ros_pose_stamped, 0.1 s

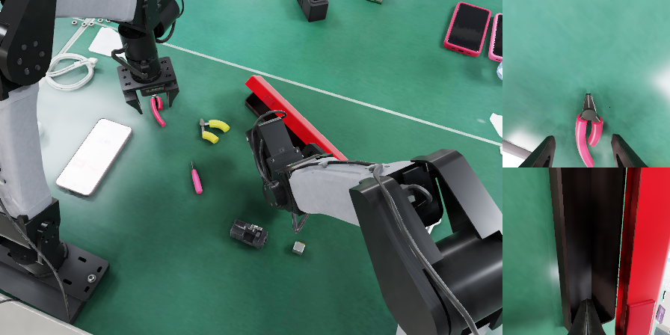R 337 -70 35, 71 -20 -67, 60 -34 73, 0. L 356 297 19, -4 0 -100, 67 -74 -3, 57. Camera -72 -96 696, 47 19 -86, 40 -92 2
right_pose: {position: {x: 0.3370, y: -0.0696, z: 0.0348}, orientation: {x: 0.771, y: 0.492, z: 0.271, w: 0.299}}
right_gripper: {position: 0.0000}
left_pose: {position: {x: 0.3558, y: 0.2967, z: 0.0192}, orientation: {x: -0.933, y: -0.358, z: 0.019, w: 0.006}}
left_gripper: {position: 0.0565}

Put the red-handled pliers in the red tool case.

right_pose: {position: {x: 0.3355, y: -0.0717, z: 0.0260}, orientation: {x: 0.768, y: 0.504, z: 0.267, w: 0.291}}
left_pose: {position: {x: 0.3638, y: 0.2979, z: 0.0117}, orientation: {x: -0.934, y: -0.358, z: -0.002, w: -0.001}}
left_gripper: {position: 0.0559}
